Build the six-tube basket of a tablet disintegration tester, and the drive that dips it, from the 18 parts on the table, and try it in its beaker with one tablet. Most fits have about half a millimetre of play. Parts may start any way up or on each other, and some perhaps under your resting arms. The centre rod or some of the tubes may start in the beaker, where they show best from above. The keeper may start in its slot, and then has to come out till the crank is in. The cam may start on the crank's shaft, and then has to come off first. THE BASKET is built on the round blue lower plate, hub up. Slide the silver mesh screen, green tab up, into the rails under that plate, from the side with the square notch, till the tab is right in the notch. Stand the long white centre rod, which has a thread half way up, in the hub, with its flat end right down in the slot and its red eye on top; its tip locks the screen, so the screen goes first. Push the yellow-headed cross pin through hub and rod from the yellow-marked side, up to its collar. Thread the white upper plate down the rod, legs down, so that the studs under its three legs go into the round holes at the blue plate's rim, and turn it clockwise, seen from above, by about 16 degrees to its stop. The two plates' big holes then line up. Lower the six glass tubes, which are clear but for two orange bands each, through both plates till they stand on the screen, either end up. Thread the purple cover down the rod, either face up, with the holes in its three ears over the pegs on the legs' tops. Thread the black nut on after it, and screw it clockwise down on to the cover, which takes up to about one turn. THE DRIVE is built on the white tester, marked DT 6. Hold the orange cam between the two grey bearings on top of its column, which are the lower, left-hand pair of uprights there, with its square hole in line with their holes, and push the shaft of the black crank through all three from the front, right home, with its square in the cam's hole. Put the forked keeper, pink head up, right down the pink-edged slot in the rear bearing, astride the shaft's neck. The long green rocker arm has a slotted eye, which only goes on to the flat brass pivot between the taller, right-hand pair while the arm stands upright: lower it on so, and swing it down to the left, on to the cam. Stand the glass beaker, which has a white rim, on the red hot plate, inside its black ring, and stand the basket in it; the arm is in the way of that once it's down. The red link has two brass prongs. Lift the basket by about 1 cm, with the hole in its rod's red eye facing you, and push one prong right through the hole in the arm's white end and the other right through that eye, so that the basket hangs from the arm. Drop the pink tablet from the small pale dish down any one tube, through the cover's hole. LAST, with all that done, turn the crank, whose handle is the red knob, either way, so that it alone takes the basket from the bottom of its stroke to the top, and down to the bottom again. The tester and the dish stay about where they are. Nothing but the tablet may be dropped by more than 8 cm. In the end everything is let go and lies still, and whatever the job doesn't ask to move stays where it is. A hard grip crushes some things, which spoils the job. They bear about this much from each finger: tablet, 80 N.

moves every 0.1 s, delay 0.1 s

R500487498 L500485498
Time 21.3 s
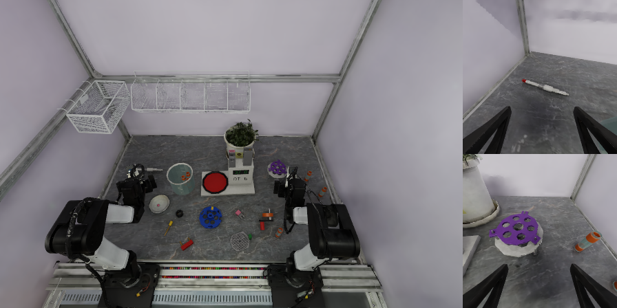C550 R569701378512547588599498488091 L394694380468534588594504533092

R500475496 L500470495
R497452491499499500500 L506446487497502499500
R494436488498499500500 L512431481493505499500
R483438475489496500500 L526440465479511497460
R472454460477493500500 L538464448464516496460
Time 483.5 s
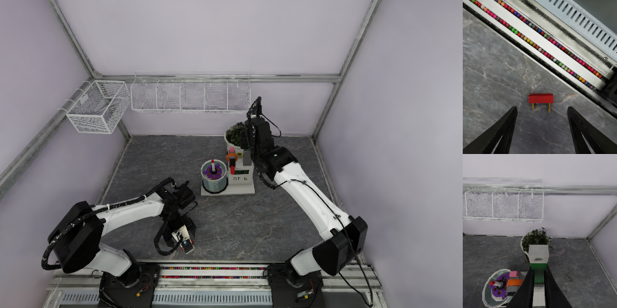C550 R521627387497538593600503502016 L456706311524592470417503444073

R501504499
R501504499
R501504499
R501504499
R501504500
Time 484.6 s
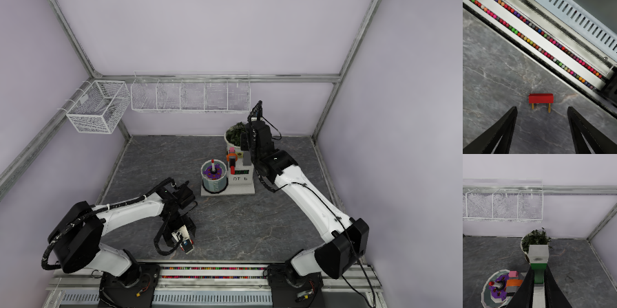C550 R521628387497536593600504501016 L456706311524592470417503444073

R500503501
R500503501
R500503501
R500503501
R500503501
R500503501
R499503501
R499503501
R499503501
R499503501
R499503501
R496503500500499497490
R493503500500498494490
R491503500500498491490
R489503500500498488490
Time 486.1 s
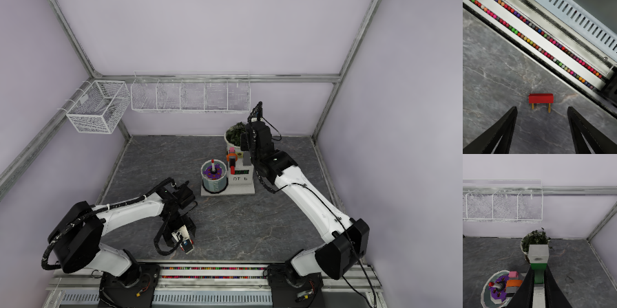C550 R521628387498535594600503501016 L456706311524592470417503444073

R489503500500498488490
R489503501500498487490
R488504501499499487490
R488504501499499487490
R488505501499499487490
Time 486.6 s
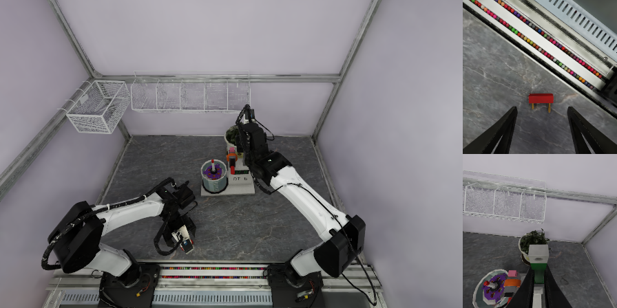C550 R517628386502533594600491501016 L456706311524592470417503444073

R488505501499499487490
R491504501499499489490
R491505501498499489490
R491505501498499489490
R489506501498499488490
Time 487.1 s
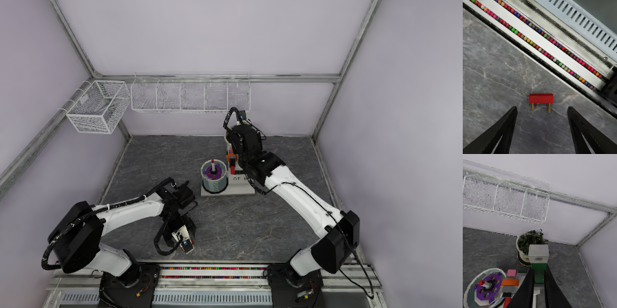C550 R515629386505532595598482502016 L456706311524592470417503444073

R489506501498499487490
R489507501499499487490
R491506501498499489490
R491506501498499489490
R491507501498499489490
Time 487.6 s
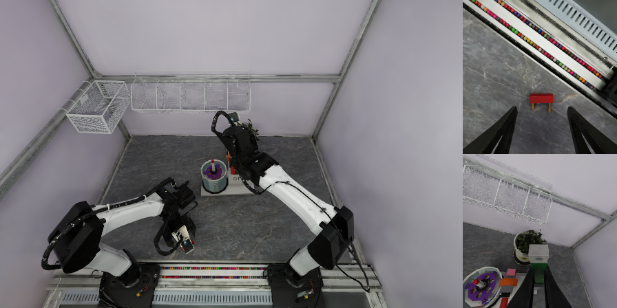C550 R511630386508531595596470501016 L456706311524592470417503444073

R490508501498499487490
R490508501499499487490
R490508501498500486490
R492507501498500489490
R492507501498500489490
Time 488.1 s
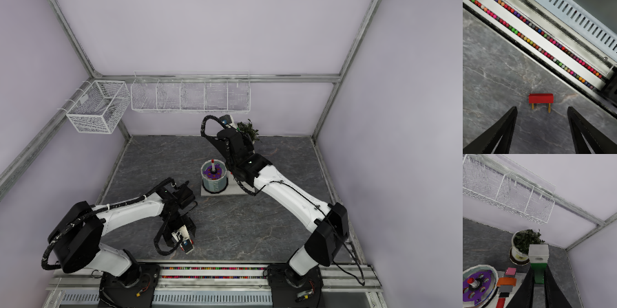C550 R508631386512529595591459501015 L456706311524592470417503444073

R492508501498499489490
R491509501498499488490
R491509501498500487490
R491510501498500487490
R493509501498500489490
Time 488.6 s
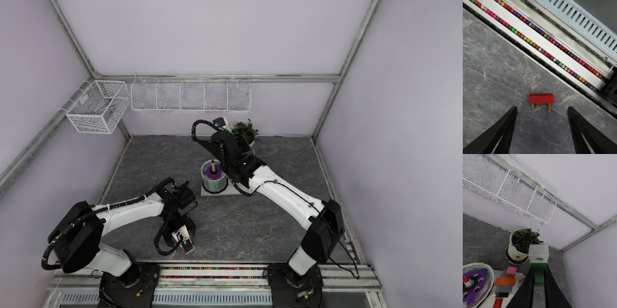C550 R506632386515527595587450500015 L456706311524592470417503444073

R493509501498500489490
R493509501498500488490
R492510501498500487490
R492511501498500487490
R492511500498500487490
